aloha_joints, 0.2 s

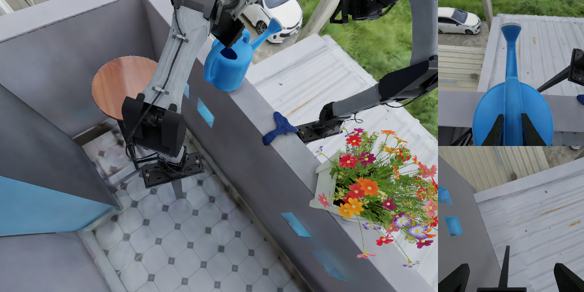R joints -12 77 97 -84 -5 -11, 273 -353 302, 46 -1 -89, -1 -100 0, 92. L joints -34 80 92 -60 25 22, 253 52 321, 27 -69 -67, -92 -39 3, 21. Camera -194 317 777, 28 -23 -93, -31 -94 14
[-0.594, 1.393, 1.603, -1.039, 0.437, 0.390, 0.23, -0.217, 1.341, 1.698, -1.463, -0.093, -0.184, 1.00]

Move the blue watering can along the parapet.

[-0.591, 1.386, 1.638, -1.029, 0.454, 0.391, 0.10, -0.217, 1.341, 1.698, -1.463, -0.093, -0.184, 1.00]
